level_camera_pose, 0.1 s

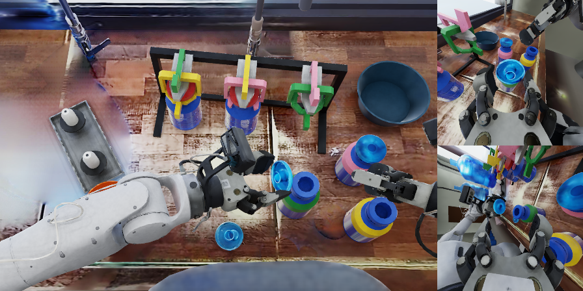R 249 684 228, -81 37 46, 52 81 25, 84. L 106 713 232, 94 20 28, 31 -17 -93, 57. Camera 893, 0 92 38, 100 0 0
R562671307419537546552581525084 L527678308594520528531483407057

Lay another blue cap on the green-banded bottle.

R558670305416531545542590515086 L530676306594505534534475409053
